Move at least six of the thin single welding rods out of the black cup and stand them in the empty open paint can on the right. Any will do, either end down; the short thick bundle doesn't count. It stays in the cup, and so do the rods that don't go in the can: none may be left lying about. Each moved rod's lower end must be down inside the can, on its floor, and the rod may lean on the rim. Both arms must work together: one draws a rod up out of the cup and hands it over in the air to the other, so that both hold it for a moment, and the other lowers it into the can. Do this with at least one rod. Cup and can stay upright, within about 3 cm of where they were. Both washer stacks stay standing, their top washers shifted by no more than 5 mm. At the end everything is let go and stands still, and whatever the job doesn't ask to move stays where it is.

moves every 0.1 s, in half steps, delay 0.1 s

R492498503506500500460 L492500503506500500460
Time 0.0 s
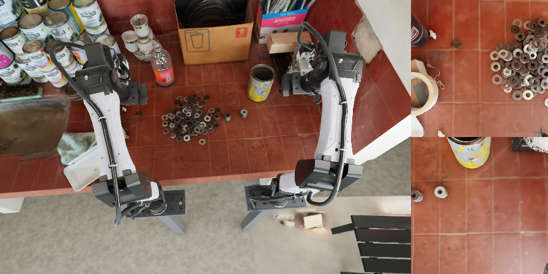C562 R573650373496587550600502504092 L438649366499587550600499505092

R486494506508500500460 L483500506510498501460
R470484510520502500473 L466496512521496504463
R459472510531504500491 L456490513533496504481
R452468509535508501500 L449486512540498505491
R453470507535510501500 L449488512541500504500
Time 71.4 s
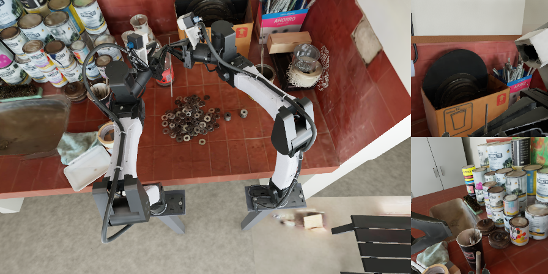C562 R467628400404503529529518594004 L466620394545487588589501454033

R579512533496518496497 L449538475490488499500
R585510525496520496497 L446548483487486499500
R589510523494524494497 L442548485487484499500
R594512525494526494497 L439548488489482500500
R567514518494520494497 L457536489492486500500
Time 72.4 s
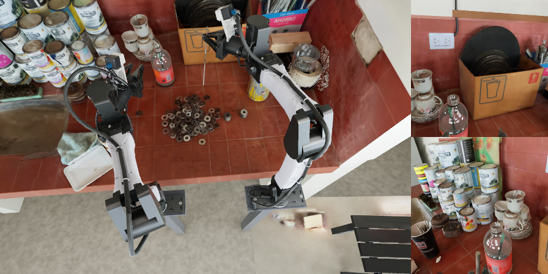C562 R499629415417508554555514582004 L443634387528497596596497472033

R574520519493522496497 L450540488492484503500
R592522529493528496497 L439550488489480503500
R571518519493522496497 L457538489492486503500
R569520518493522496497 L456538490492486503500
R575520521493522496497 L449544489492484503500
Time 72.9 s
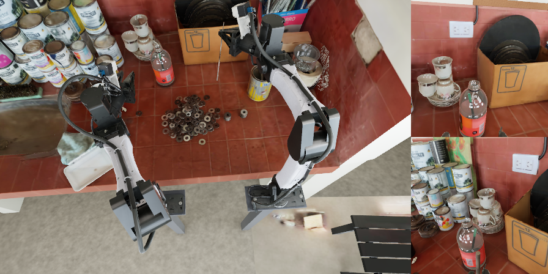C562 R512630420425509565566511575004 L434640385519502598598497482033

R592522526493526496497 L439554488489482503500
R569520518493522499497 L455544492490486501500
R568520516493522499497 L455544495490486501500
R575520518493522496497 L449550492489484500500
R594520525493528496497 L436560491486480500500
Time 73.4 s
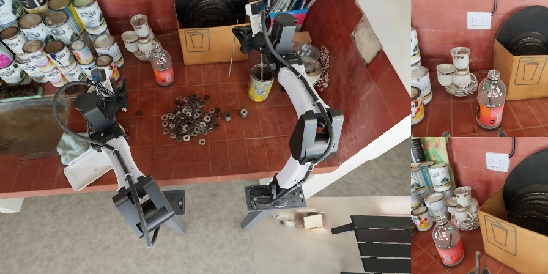C562 R525631425434511574575509566004 L425646384509506599600498491033

R571518516494522497497 L452548492490486501500
R568514516496522499497 L452546492489484503500
R575516521494522497497 L446548489489482503500
R592516526494528497497 L436554488487480502500
R572516521496522499497 L450548490490484501500
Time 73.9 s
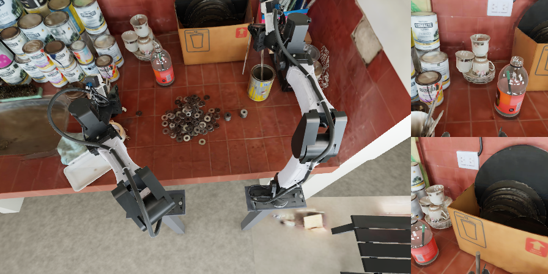C562 R539631430445512583584507555004 L416654382500512599600498500033

R564514521494520500497 L452542492490484501500
R558516521494518500497 L455538492492484503500
R561516524494518500497 L450538490492482503500
R557516525494518500497 L456534490492484503500
R548516525494516500497 L462532490492484503500
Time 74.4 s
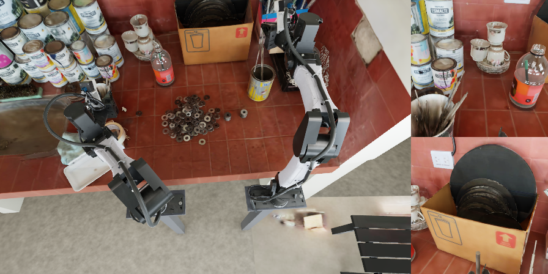C562 R551632432455513588589504545004 L408660381494517598600498506033

R537516520494512500497 L469526492494488503500
R534514517493510501497 L472524492494488503500
R533514515494510503497 L472524492496488501500
R533516515494510503497 L473524493494488500500
R533518515494510503497 L473526493494488500500
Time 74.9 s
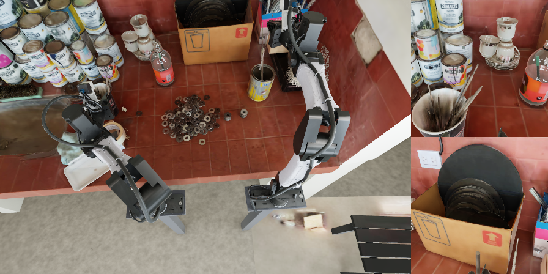C562 R555632434459513590591503541004 L405662381490518598599500510033

R533518518494510503497 L473524493494488500500
R531516517494510503497 L474522492494490500500
R526514514494508503497 L477520492496490501500
R520510511496506501497 L482516493496492501500
R517510511496506501497 L484514493496492501500
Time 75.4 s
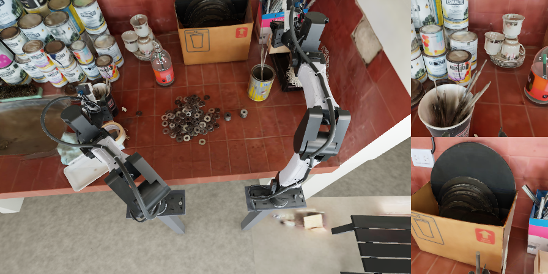C562 R558633435462514591592503538003 L403664380488519597599500512033

R517512511494506503497 L484514493496492501500
R516514510494506503497 L486514494496492501500
R516514510494506503497 L486516494497492500500
R513514507494504503497 L489514494497494500500
R509510506496502504497 L490510496
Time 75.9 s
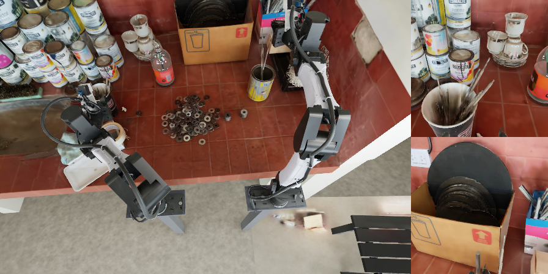C562 R560633436463514592593503537003 L402665380486520597599500514033

R504502501 L496502499
hold
hold
hold
hold
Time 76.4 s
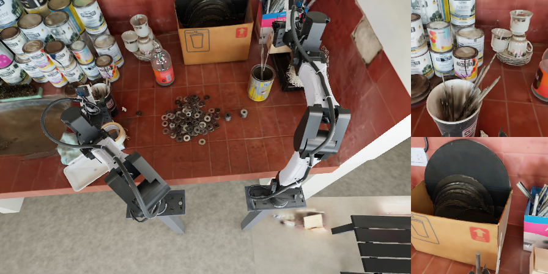C562 R561634437464515592593504536003 L401666379484521597599501516033

hold
R497512503496500499497 L503502508501500504500
R497526509493500499498 L504504516503498511500
R494552517487500499497 L509512531504496521500
R492576523480498497497 L514516542504494530500
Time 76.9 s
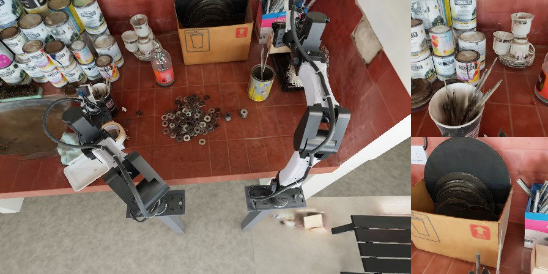C562 R561635437464516592593505535003 L400665380483519597599503517033

R490564518483498497497 L510518532502494521500
R490564516487498496497 L503520531502490524500
R489564514489498494497 L503514537506490531500
R490564513489498494497 L506518537502492527500
R490586513483498494497 L503524540499490527500
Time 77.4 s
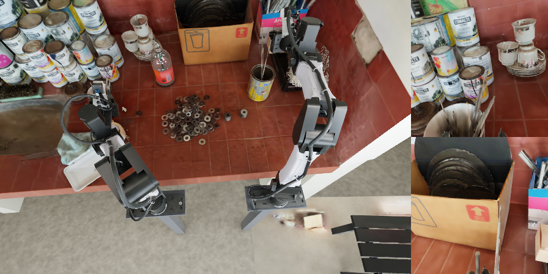C562 R561648441465527590594511534003 L403667389478508597595523519033

R489594511482496496497 L502514544503490528500
R486594509483496494497 L503514540503490525500
R484594504482496496497 L497514540499492518500
R484586502483496494497 L495506537499492513500
R483576500486496494497 L493496538501496510500
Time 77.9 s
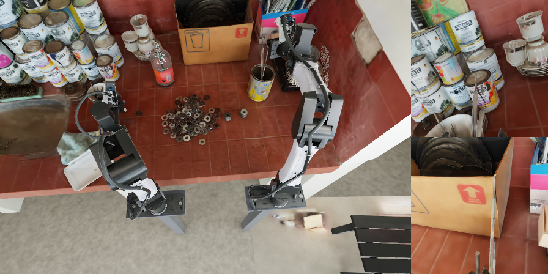C562 R562659444465534587594513532003 L404671396474503597590537523033

R483570497486496494497 L492476537507496510500
R482566496487494496497 L492468534509498508500
R483558494489494494497 L496468530507500507500
R483556494490494496497 L497470528506500506500
R483556494490496496497 L496468530507500504500
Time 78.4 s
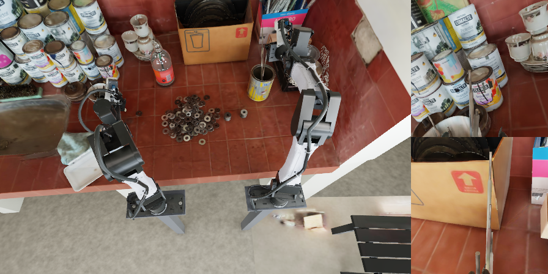C562 R562665445465538586594514532003 L403674401472504596588541525033

R483556494490496496497 L497470531507500504500
R483558494489496494497 L496474533506500503500
R483554494490494496497 L497472528506502503500
R482546493490494496497 L497470523506502503500
R480540492493494496497 L502472518506502503500
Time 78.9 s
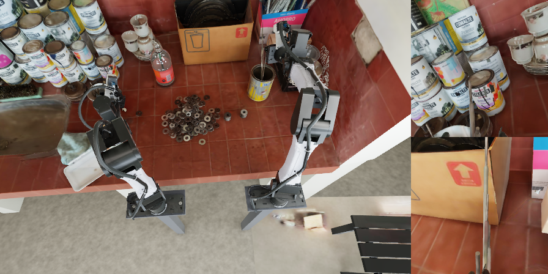C562 R562669445466541585594514531003 L402674404471503596587541525033

R482534493494494497497 L502476516506502503500
R482532493496494496497 L502478516
R482532493494494497497 L502478516
R484528493494496497497 L504480513
R490520496 L503488508
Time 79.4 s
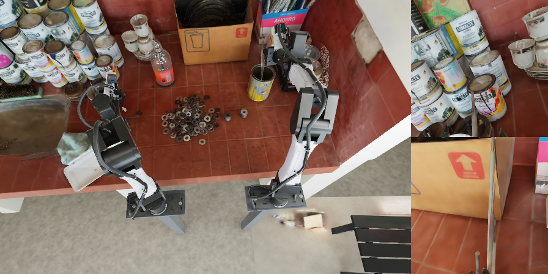C562 R561672445465543583594514532003 L402672405472501596587542525033

R497510497 L500496503
hold
hold
hold
R501500501500500500540 L500498500500500500467
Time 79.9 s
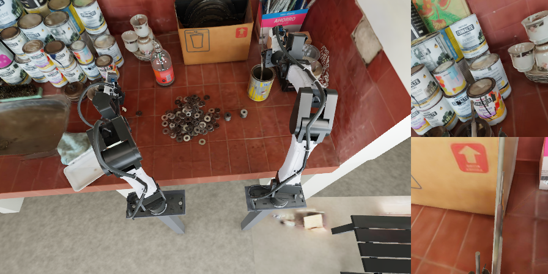C562 R560674444464544582593514533003 L402671406472500596587542525033

R500500500500500500540 L500500500500500500467
R500500500500500500525 L500498500500500500488
hold
hold
hold
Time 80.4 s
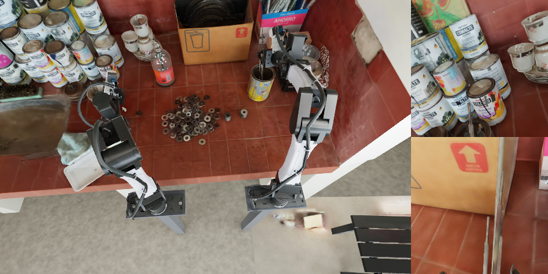C562 R560674444464545582593514533043 L402671406472500596587542525003

hold
R504494493
R507488487
R511474472 L500492500
R514458457 L500486500500498497498
R502436446507494501500 L506468500
R493412445516490501500 L511450497503498497498
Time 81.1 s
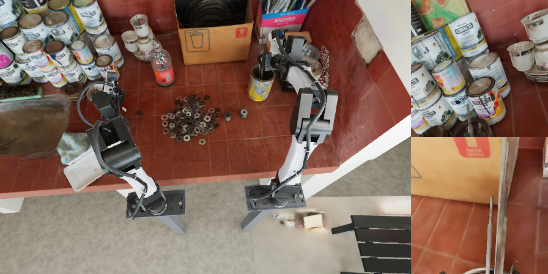C562 R560677441464548580593515532043 L402671407472502596588541525003

R464412445518484504500 L521428496
R442424445517476508500 L527406496508500500498
R449444458513480507500 L521418496510500499498
R435444461514476508500 L523416494511500500498
R423440458517474508500 L527420496507498499498
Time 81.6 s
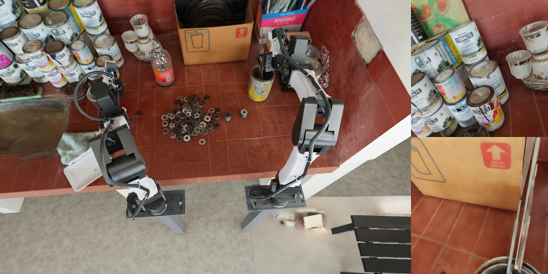C562 R555669433458543580591515540043 L406661407472504596588541524003

R435440461516476507500 L525430497507498499498
R430436457514476508500 L525412494511498500498
R426436455517474508500 L527412493507498499498
R436442459514478508500 L525424494507500499498
R432440455516476510500 L527412493511500500498
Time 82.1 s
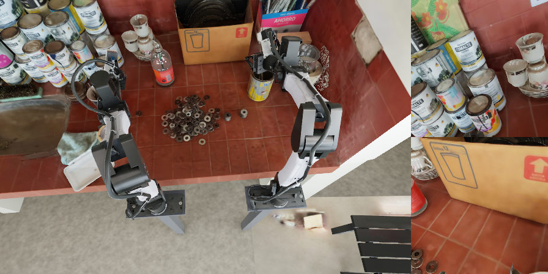C562 R544664428448538576585515551043 L410651408472506596588541523003

R429438452516474510500 L530414493510498499498
R437444458513478510500 L527428493507498499498
R433440454513476510500 L525418491510498499498
R430440451514476511500 L524414490508500497498
R440444455513478510500 L521424490508500497498
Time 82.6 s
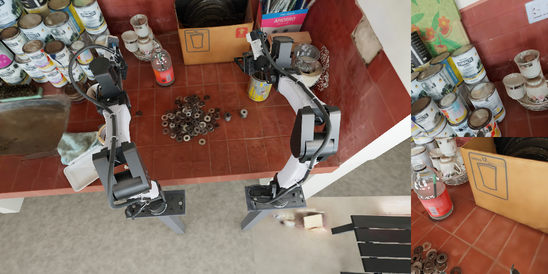C562 R530659423436532570576513563043 L416637409472505596588541523003

R436442454511476511500 L517416486510504496498
R433440451511476511500 L514416483507508493498
R440444455511478511500 L513428487507510493498
R439440451513478513500 L525434483508518489498
R435440450513476513500 L534448480504526484498
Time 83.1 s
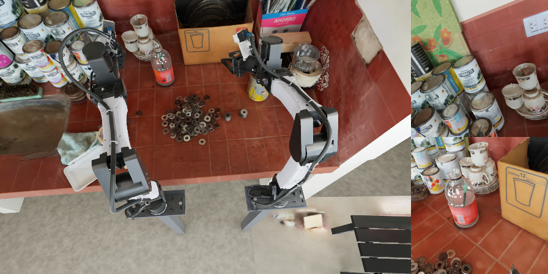C562 R517654417427526563567512574043 L418625408475505597589540521003

R443448452509478511500 L531458480504524484498
R440446450509476511500 L551460477506530483498
R437438450511476511500 L569472475503536480498
R444440454511478511500 L562478477503532483498
R442434454514478511500 L572478478504534482498
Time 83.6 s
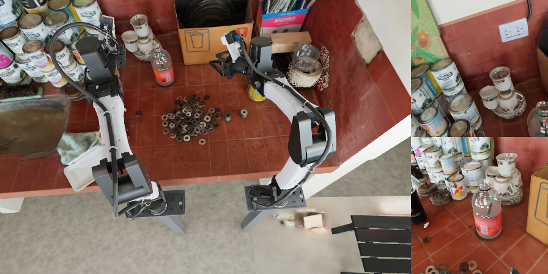C562 R504651411418521554556511582043 L425622406489510599595532507003

R437430452514476511500 L582482477501538479498
R446434458511478511500 L573486480503534480498
R443426458513478513500 L579486480503536480498
R437424461514476514500 L586490481500540477498
R443432464513478513500 L575496481500534480498
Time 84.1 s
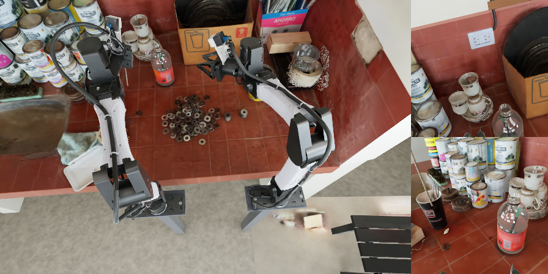C562 R493646404412515544545508589043 L436621404508511599597522490003

R440440464511478511500 L579500482496536479498
R436444462510476510500 L585504482494538477498
R445446468510480510500 L572506484496534479498
R443446472510480510500 L578506484496534479498
R443448478510482510500 L578510484496534479498
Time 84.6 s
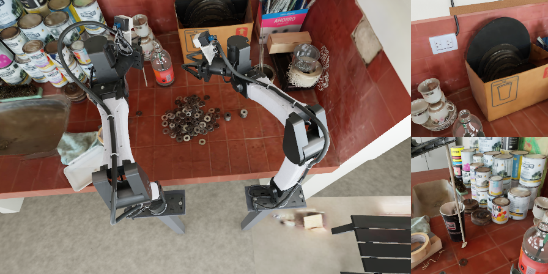C562 R480641398406510533534504594043 L448620403528511595595511470003

R450454482507486510500 L571512485496530482498
R459460488504490507500 L561520484493522484498
R467462496504492507500 L555522484491516489498
R470462499504496507500 L551520483493512490498
R475468500503496506500 L542516483496508493498
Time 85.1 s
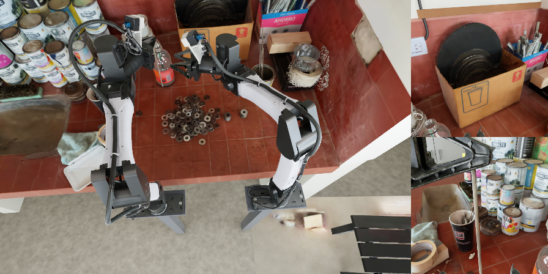C562 R471639397404507527527502596043 L460620402542509590590505457003

R479466499503498506500 L531516486496506493498
R486464500503498506500 L518516490496504493498
R489464500503500506500 L515516490496502493498
R489466503503500506500 L517516489497500494498
R486470503 L521516487
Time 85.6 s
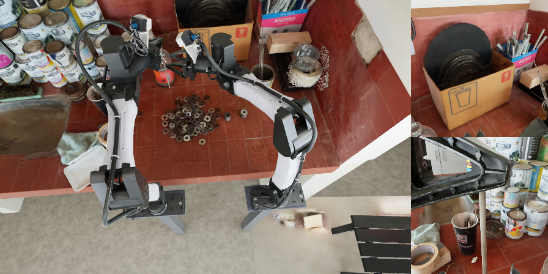C562 R467639397403507525525502597043 L465620401546509588589503454003

R486470503 L518512487
R489470503 L514512489
R494468503 L508514491
R499468501 L504516493
R499468501 L501516493496500496498
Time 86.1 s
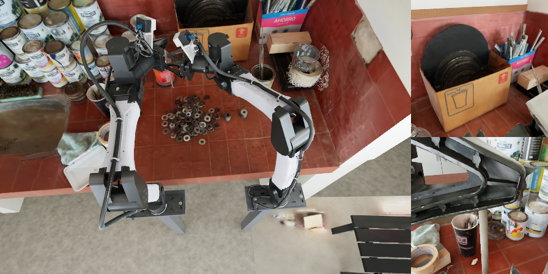C562 R465639397403507524525501597043 L468620400546508588589503454003

R499468501 L503516491496500496498
R500474500 L504516493
R499486499 L503512494
R499494499 L503506497
R499496499
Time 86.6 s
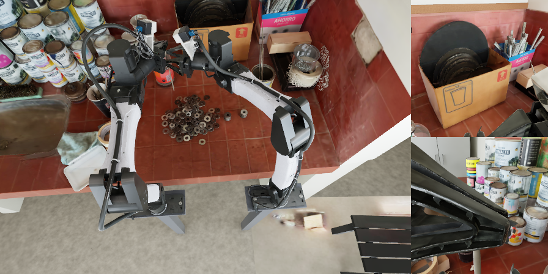C562 R465635397403504525525501597043 L468622399546509588589501454003

hold
hold
hold
hold
R501500499500500500460
R500500500500500500460
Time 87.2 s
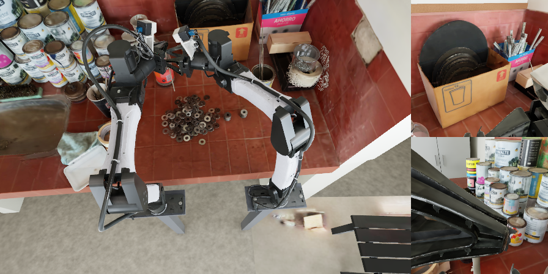C562 R465635397403504525525501597043 L469622399546509588589500454003

R500500500500500500481
hold
hold
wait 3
R506500508 L494498489500500500532
R511500517 L490498479500502500532
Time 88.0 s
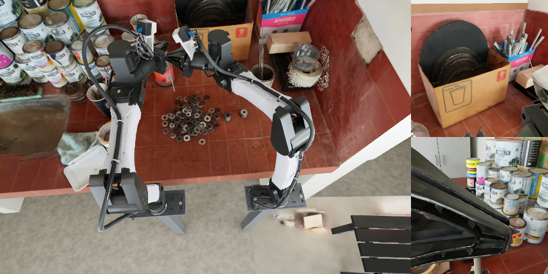C562 R465635397403504525525501597003 L469622399546509589589500454008

R534502534500506500498 L474500463499498501519
R553508546499510499498 L461506451
R577512553499518499498 L452520458496492501500
R584512543499520499498 L450528471493490501500
R582514530499520499498 L453538482492490503500
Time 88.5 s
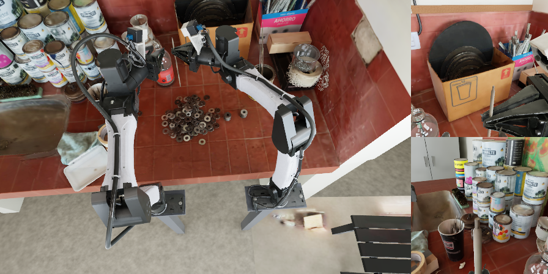C562 R473635405405505532532503595003 L462622391542508591591500458033

R588504522501522499498 L448544490490486501500
R593490519504524499498 L445548493489484503500
R599486519506526500498 L441548495489482503500
R571490511506518500498 L458534497493488504500
R569498512504518499498 L455536498492486503500
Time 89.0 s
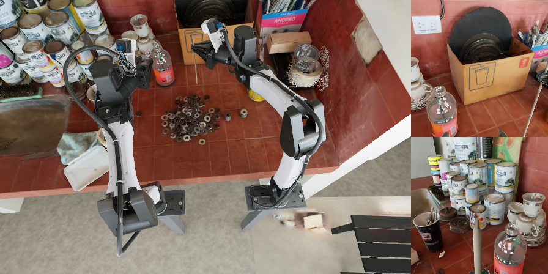C562 R489637412411506546546504589003 L452629389532514594595498468033

R575502515501520499498 L446540498492482503500
R594502522501526499498 L435548498490478504500
R572496512504520499498 L453536499492484503500
R569498509503520497498 L450534499493484504500
R575502512503520497498 L443536498493482504500
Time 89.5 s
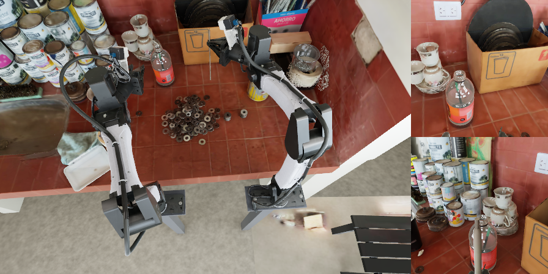C562 R502637417418507557558504582003 L444636388522518596597497478033

R593504519503526497498 L434546496490478504500
R571504511500520497498 L452532498493484504500
R568502508500518497498 L450532499493484504500
R575502509500520497498 L442536499493480504500
R593502516501526496498 L432546498490476504500
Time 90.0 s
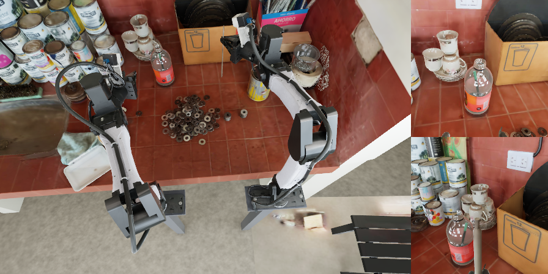C562 R513637421426508566567505574003 L436642388513522597599496487033

R571504508501520496498 L448538499492482503500
R568506508500518497498 L446538500492482503500
R574508511500520497498 L439544502492482503500
R591508516500526497498 L429554501489478503500
R568508508500520497498 L446546500489484503500
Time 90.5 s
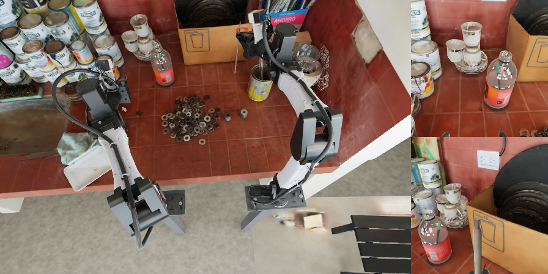C562 R529637427437508577578504563003 L425648387500526597600497501033

R568510508500520497498 L448544499489482503500
R575510509499520496498 L441544498489480503500
R591510516499526496498 L429554498487478502500
R568508511499520496498 L443544498490482501500
R559506511500518497498 L449540498490484501500
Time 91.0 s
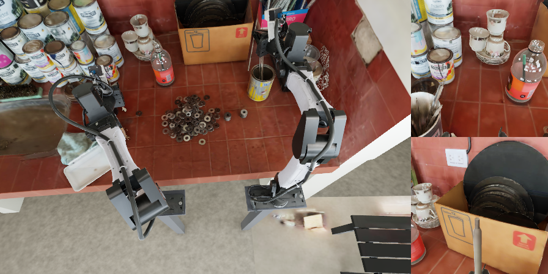C562 R544638431449510586586504551003 L415655386488531594599498513033

R557504511500516497498 L452536498492486503500
R561504515500516497498 L452538498490484501500
R555504515500514497498 L456540496490486501500
R545502514501512496498 L460534497490488501500
R535502510500510497498 L466528497493490501500
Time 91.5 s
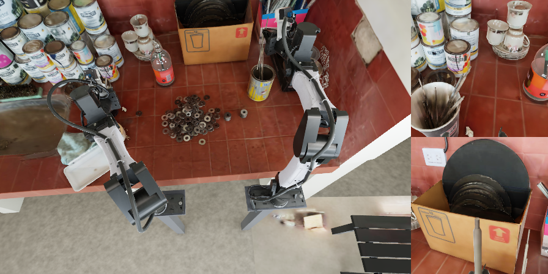C562 R553638433458511590591504542003 L409660386481534592598499521033

R531502508501508496498 L472526497493492501500
R530500510501508496498 L475524497493492501500
R530502510501508496498 L473524499493492501500
R530502510501508496498 L472526497493492501500
R531502508500508497498 L472526497494492500500
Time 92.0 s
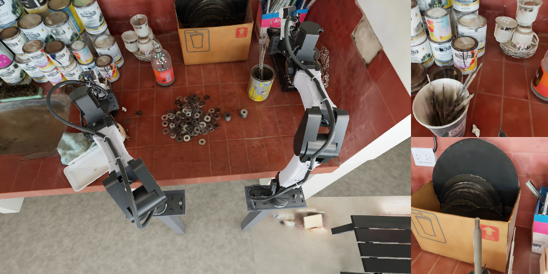C562 R557638435462511592592504538003 L406662386477535591597500524033

R530502510501506496498 L475526497494494500500
R524500507 L477522497494494500500
R518502504 L483520497493496499500
R514500503 L484518499494496500500
R513500501 L484516499494498500500
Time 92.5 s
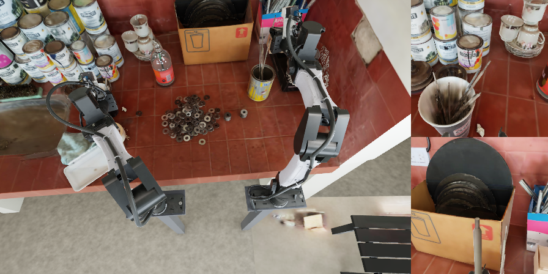C562 R559639436464512592593504536003 L404663385475535590596500526033

R513500501 L486516497494498500500
R513500501 L490512499
R510500501 L496506499
R504500501 L497504500
hold
